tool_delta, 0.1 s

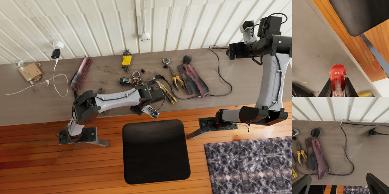R 417 709 463, -5 88 48, 99 0 11, 92. L -57 960 266, -17 98 8, -48 -2 -88, 19. Camera 1011, -1 95 32, 100 1 0

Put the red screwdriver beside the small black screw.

R500500500 L480503485506499528481
